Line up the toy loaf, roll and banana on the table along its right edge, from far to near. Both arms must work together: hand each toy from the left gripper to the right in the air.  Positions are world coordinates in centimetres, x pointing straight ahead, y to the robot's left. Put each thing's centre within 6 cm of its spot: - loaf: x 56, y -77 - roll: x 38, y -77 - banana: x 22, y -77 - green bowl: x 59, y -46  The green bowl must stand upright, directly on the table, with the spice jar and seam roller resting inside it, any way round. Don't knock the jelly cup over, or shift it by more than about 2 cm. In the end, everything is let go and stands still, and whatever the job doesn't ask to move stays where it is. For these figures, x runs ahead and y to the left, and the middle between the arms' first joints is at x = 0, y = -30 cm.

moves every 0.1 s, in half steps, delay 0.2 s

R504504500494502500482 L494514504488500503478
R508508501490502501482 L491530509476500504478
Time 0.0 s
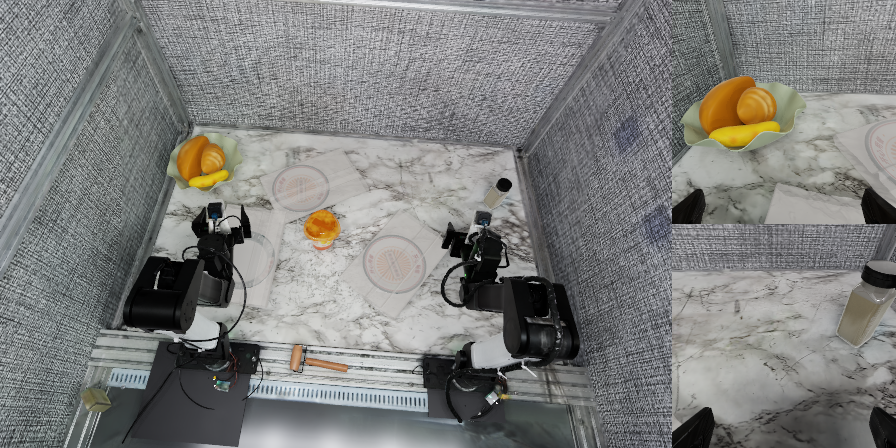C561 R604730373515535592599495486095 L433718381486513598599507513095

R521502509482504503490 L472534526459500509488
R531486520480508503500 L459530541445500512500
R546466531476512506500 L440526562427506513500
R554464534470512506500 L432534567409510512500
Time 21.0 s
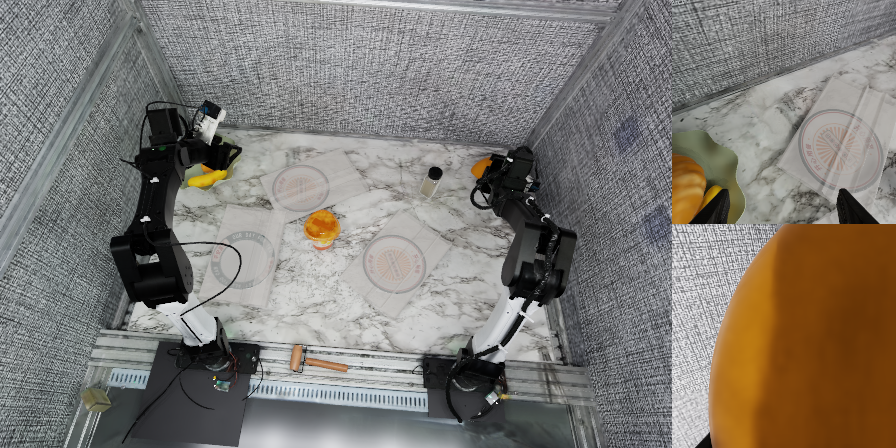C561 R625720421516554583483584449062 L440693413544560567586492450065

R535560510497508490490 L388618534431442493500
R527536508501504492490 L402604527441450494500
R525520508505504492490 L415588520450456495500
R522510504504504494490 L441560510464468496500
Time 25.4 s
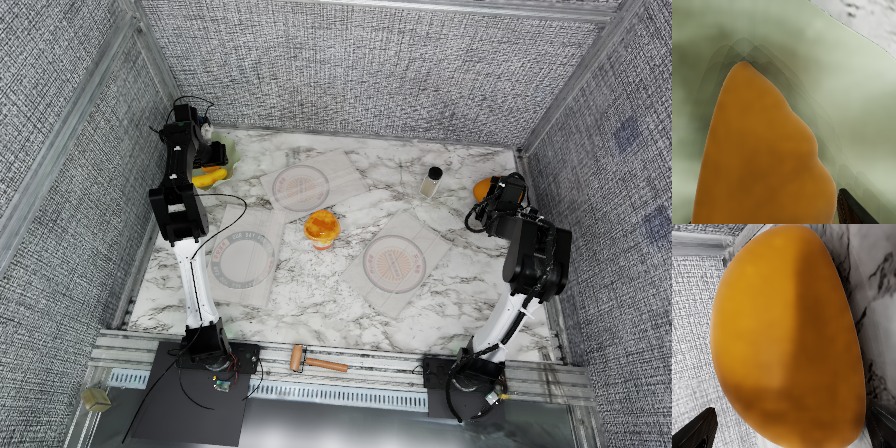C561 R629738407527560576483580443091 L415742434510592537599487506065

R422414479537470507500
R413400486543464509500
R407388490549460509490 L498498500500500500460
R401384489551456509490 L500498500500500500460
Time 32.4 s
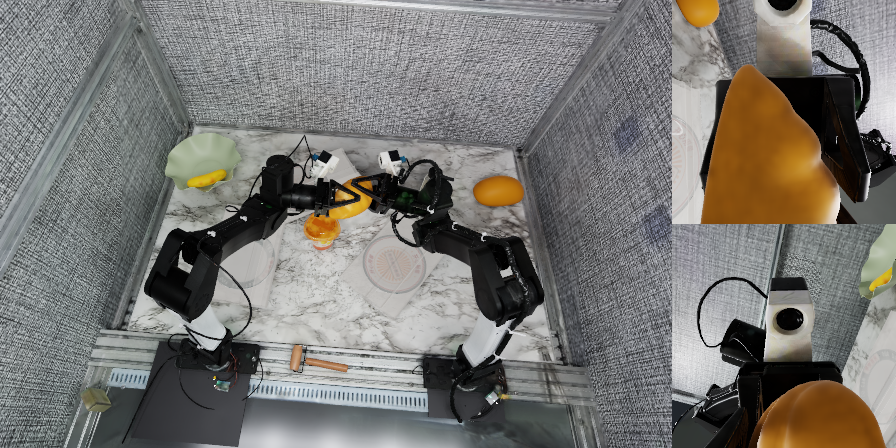C561 R517684372402491519496597525050 L526687365600509496507404475046

R502496502500502500460
R502496502500502500460
R502496502 L500498500500500498528
R502496502 L500498500500500500528
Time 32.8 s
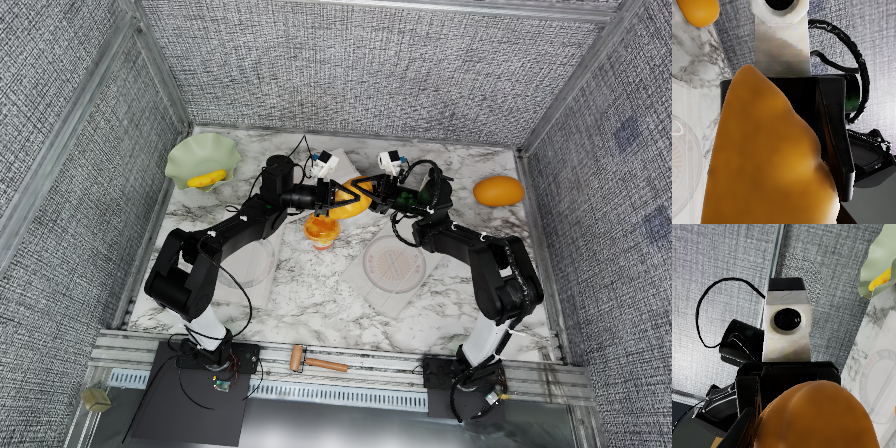C561 R517684372402491519496597525045 L526688365600509496507404475046

R502496502 L500498500500500500525
R500496498
R500496496
R500494496
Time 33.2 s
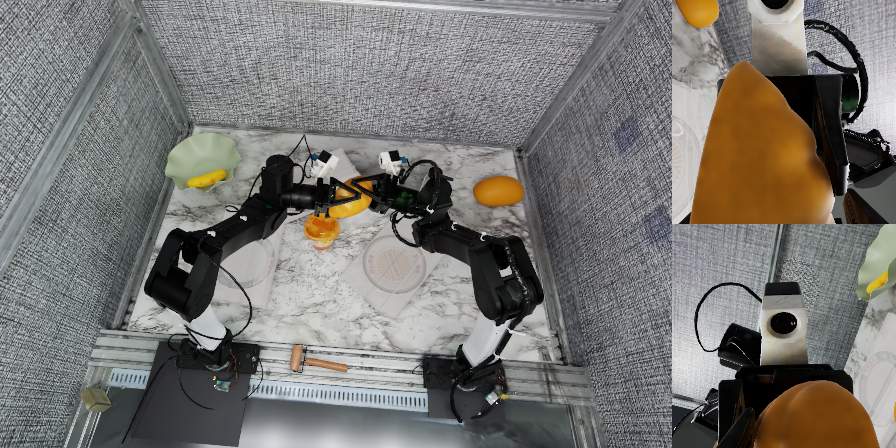C561 R517684373403491520496597524045 L526687365600508497507404474073

R517494491504496502490 L490500499
R533494486506496502490 L478502498496502500500
R565502481502502502490 L448506504500494504500
R587512476498508502490 L422510507502488506500
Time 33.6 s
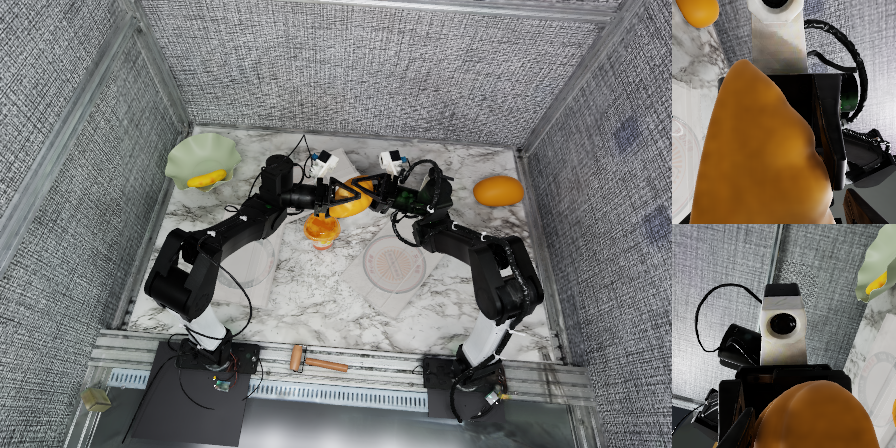C561 R519684374403491521496597525045 L525687366600508497507403475073

R620526474486528505490 L389526522517470517500
R641530478480544507490 L370542533528458524500
R657538483474562508490 L363560544537450540500
R662542493473574510490 L363574552541448549500
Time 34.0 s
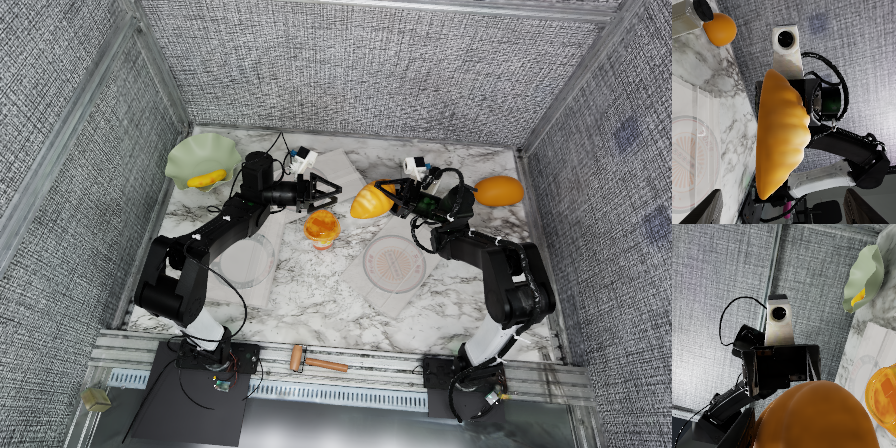C561 R538689373407492536499598519045 L509688372599512511515406470073

R662550497468580508490 L365582553540452563500
R660562501463582509490 L363588552539456571500
R660570501460584507490 L363590552534466582470
R662576499458584507490 L361580554530474588470
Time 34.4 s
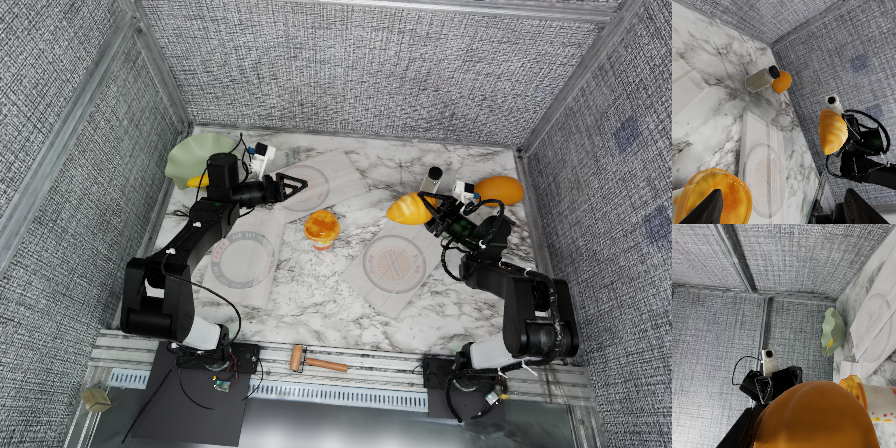C561 R561693372426495567501600508045 L489695381589527538541418461073

R664584497456586505490 L362572556527486594483
R668588494454586503490 L362580556517494597500
R668592490452584501490 L363592548503506600500
R669596486452582499490 L363594542495514601500
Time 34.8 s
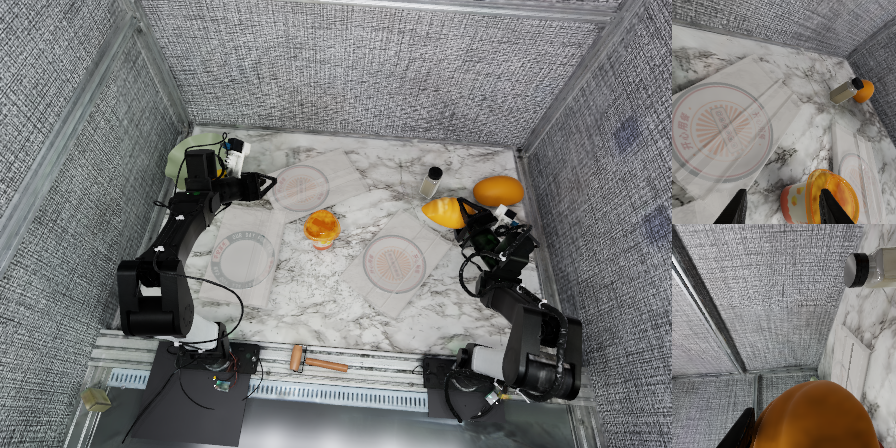C561 R588700373463507592498600492045 L466703392566549557574448458044

R669596486452578497490 L364588535487526597500
R670586490454576495490 L366584529481534596500
R664584499458568495490 L371582525470544590500
R656590497458564495490 L375582517464550587500
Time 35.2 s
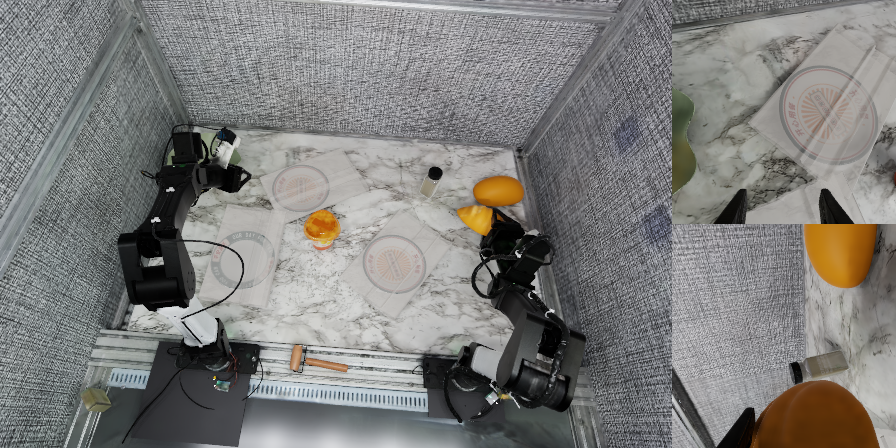C561 R615712372504528596491596472045 L444712404541572556588487453044

R624592499466548494490 L382578510457554577500
R594588501474536494490 L386576504453558571500
R552578504486520495490 L404566499454554559500
R529564508496510496490 L421560491455552547500
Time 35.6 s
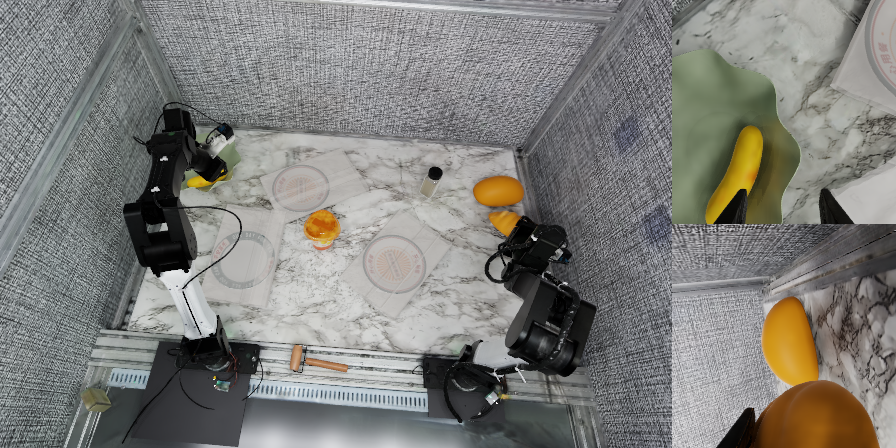C561 R640727373535548581481588456045 L422721416515590541572518433044

R513542509502504496490 L447548484464540533500
R507532508504502498490 L465538482471530522500
R504518504 L484532471475518514500
R500512500 L494526470480512507500
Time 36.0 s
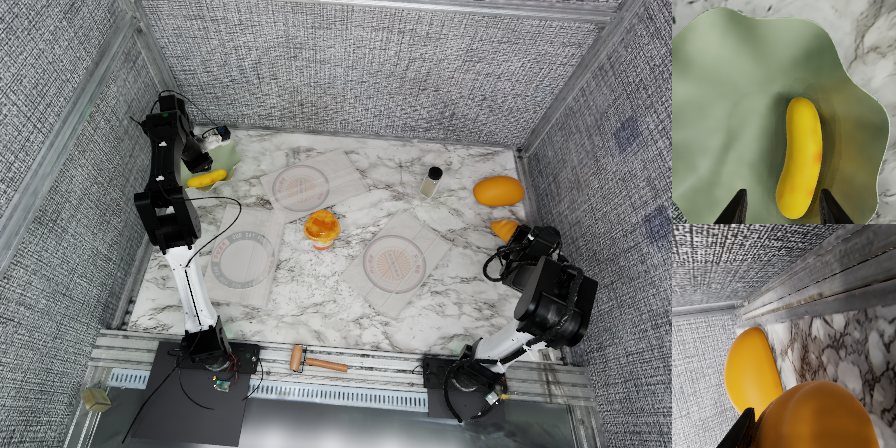C561 R643736374538552577480585452045 L412726422504595531555524420044

R498508498 L500526470482506503500
R498508496 L500524474484504503500
R498512496 L500524476484502501500
R496512494 L500524478486500501500
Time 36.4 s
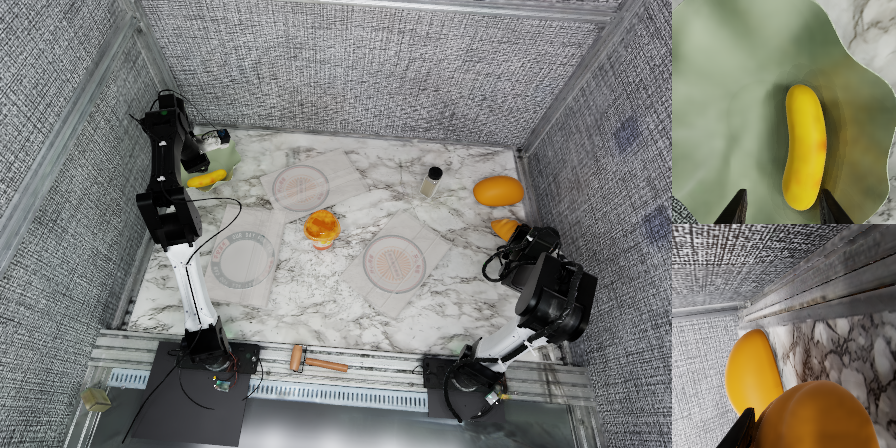C561 R643736374538550577480586454045 L411726421502596527549523416044

R496514494 L501520482488500501500
R496514494 L501516488492500501500
R498510496 L503512490
L504510496
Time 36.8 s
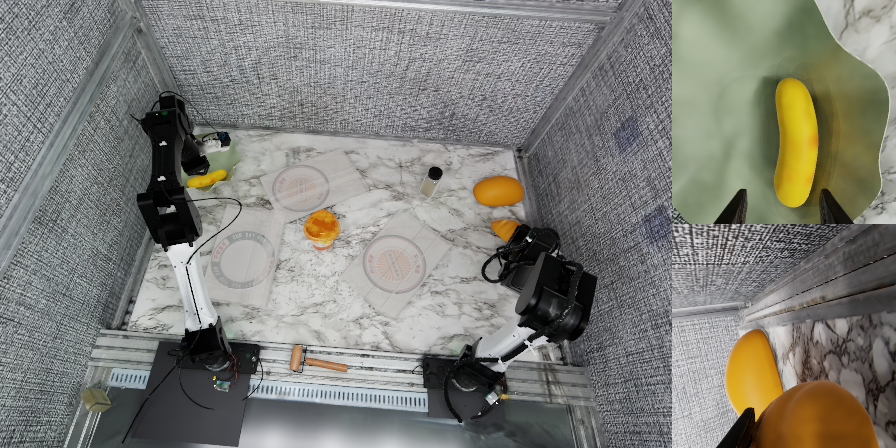C561 R643737374539550578481587454045 L410728419501597524548520415044

L504508496
hold
hold
L500496504
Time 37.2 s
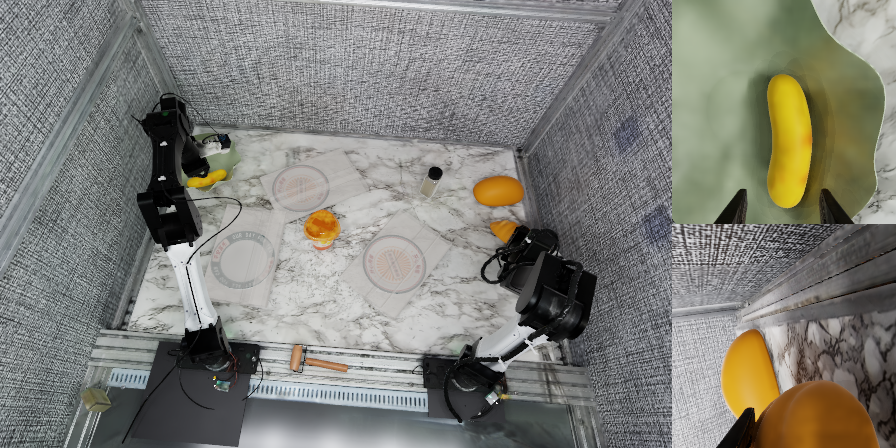C561 R643738374539550577480586454045 L410729418501598521548518414044

L500494506
L498494504
L500494504
L498494504
L500496502
L500494502
L500494502
L500494502
L500496502
L500496502
L500496502
R498500500498498500524 L500508504498500502500
R500500500498498500524 L500518506496500502500
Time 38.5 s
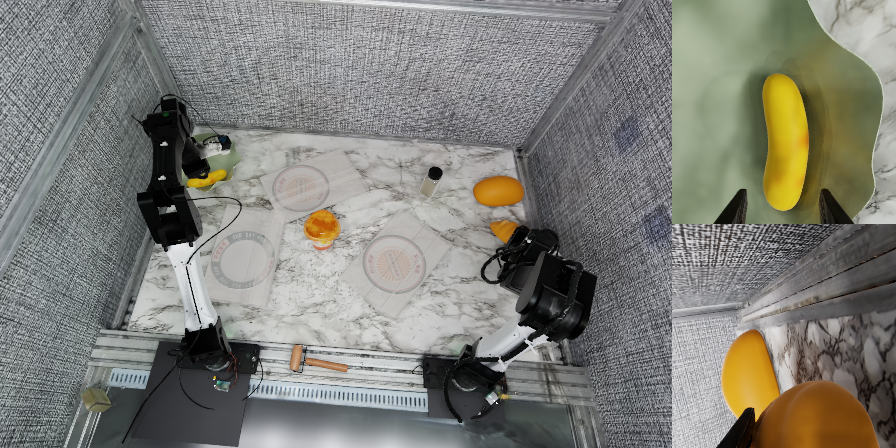C561 R643738374539550577480586454045 L410730417501598520548517414044

R498500498498498500521 L501548514492500505500
R496498494 L499582518488500505500
R489496485 L501596514488500503500
R484494477 L505590512490500503500
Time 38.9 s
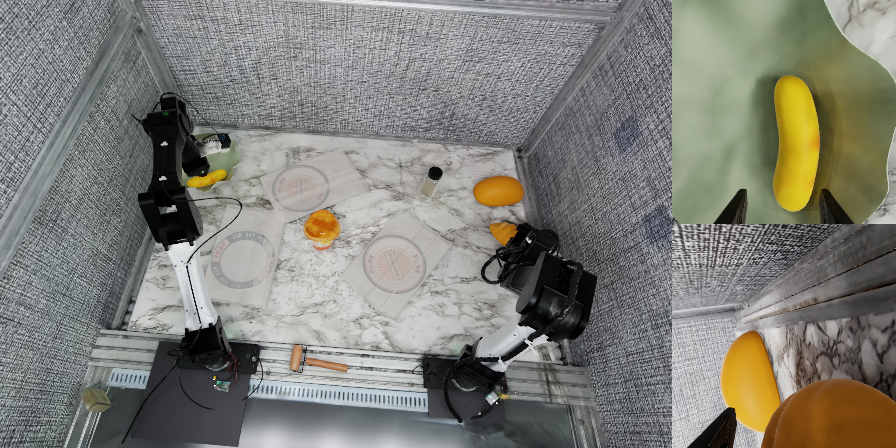C561 R643738373539551577480586454068 L409732420500598521548518414044

R477486463 L502562506
R477476457 L502548504496498502500
R475472452 L502540498
R472474450 L502530498
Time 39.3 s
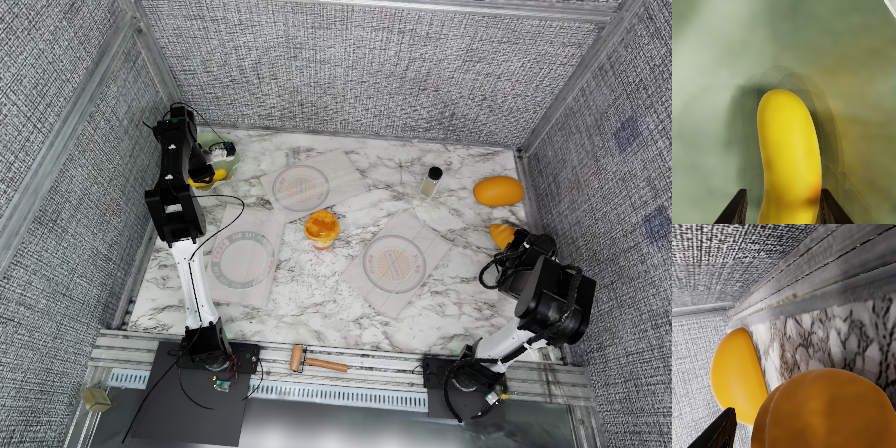C561 R641739369538553576479585452068 L410741421500598517547516413044

R465474460504494496500 L504526496
R460472471506490496500 L504526494494498500500
R449468482507482491500 L503526492494498500500
R437464488509478489500 L503526492492498501500
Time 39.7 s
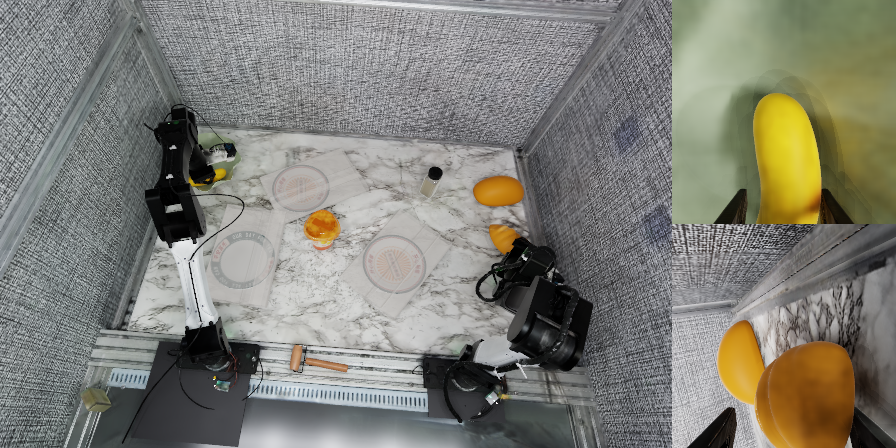C561 R636736360539551577479586454068 L410743421499598518547517413044

R418460496511470487513 L503522492494498500500
R408456500513464487513 L504512496
R404452501513462485507 L502504496498500500460
R402452501515460485500 L502502496498500498460
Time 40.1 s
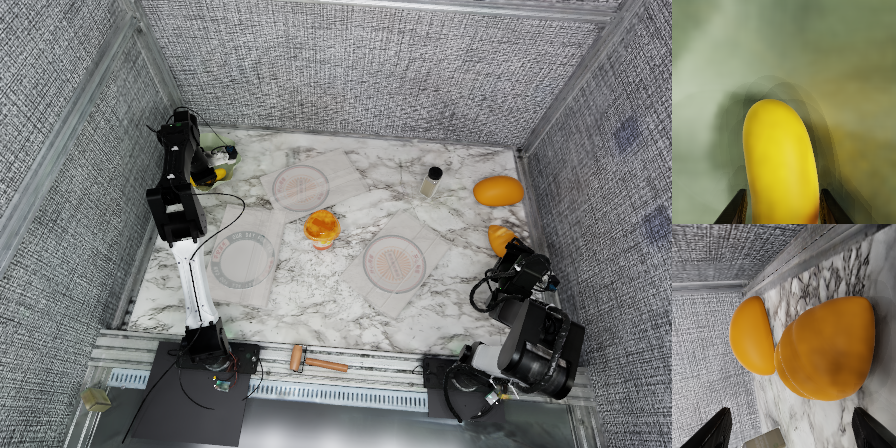C561 R626730358532544584489590458080 L410746421499599517548515414044

R400452501515460485500 L502482494500500500464
R400456501515458485500 L501462492502500500465
R400456503515458485500 L501432488506500500466
R400456503517458485500 L503400486512500501466
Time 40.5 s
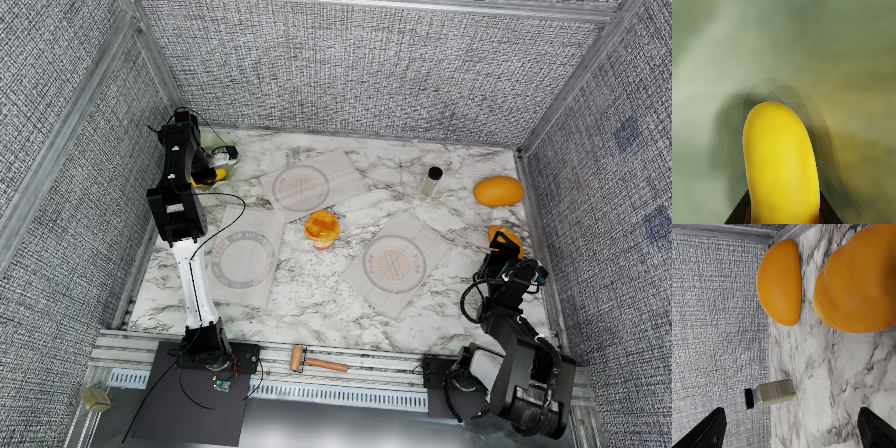C561 R614723358520535592501593465080 L410746421499599516548515414034

R398454503519458485500 L503354486522500502490
R400452501519458485500 L503318490530500504490
R400446503523458484500 L520314495538500499490
R402442503527458486500 L537334491539500491490
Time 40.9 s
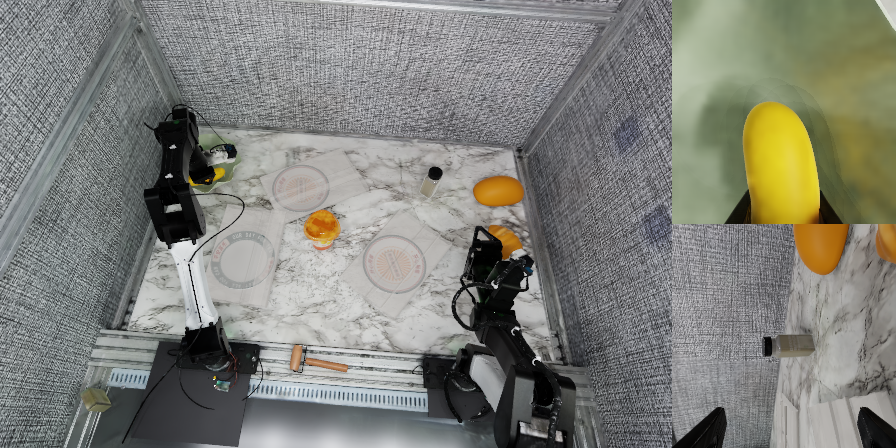C561 R599716358502526597513596474080 L411738419498598518548516414034

R400438503529458486500 L580364474538498475490
R400432503531458486500 L618382464539498461490
R400430503533458488500 L645392458539500449490
R400426505533460490500 L658390459540500441490
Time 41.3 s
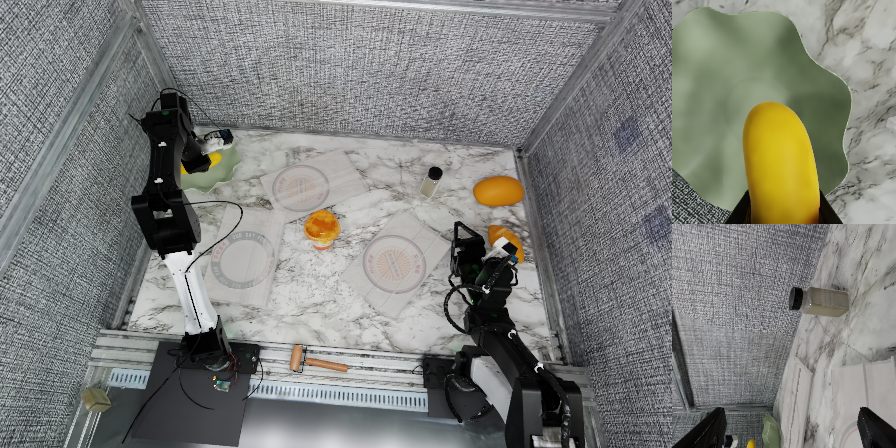C561 R584710359483517597522597487080 L417719414501596529550525417034

R400418505537460489500 L662396461536502435490
R398406505541460491500 L663406457531504432490
R400404505544462493500 L665412454523508430490
R400404503544464495500 L667416450519510429490
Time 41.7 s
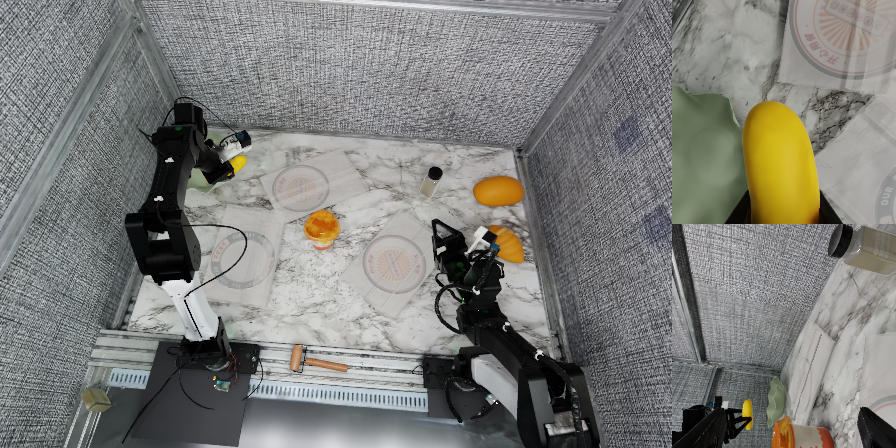C561 R567705359462508592528596503080 L443709402528588539557517420034

R402406501544464497500 L669414448513516429490
R402406501544466497500 L668414442507520427490
R408410498542468499500 L666412440501524428490
R412416496540470499500 L664414437497528430490
